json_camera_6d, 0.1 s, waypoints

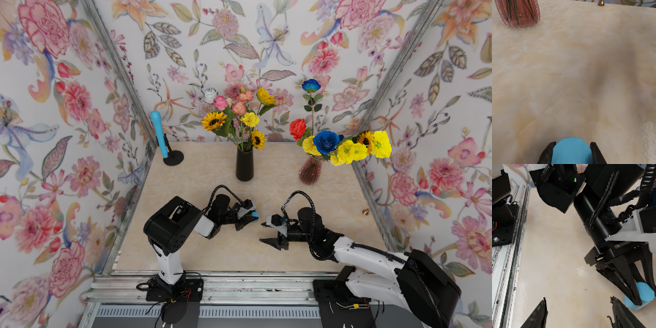R 68 257 769, -92 10 38, 18 -76 63, 58. L 36 225 898, 89 5 46, 27 74 -61, 29. Camera 881, 1 -63 -77
{"right": {"position": [0.068, 0.257, 0.769], "rotation": [-0.354, -0.647, -0.675, 0.180, -0.756, 0.630], "gripper": 0.058}, "left": {"position": [0.036, 0.225, 0.898], "rotation": [0.368, -0.668, -0.647, 0.272, 0.743, -0.612], "gripper": 0.029}}

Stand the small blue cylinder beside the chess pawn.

{"right": {"position": [0.069, 0.257, 0.769], "rotation": [-0.350, -0.649, -0.675, 0.186, -0.755, 0.629], "gripper": 0.057}, "left": {"position": [0.034, 0.217, 0.878], "rotation": [0.364, -0.673, -0.643, 0.277, 0.738, -0.615], "gripper": 0.022}}
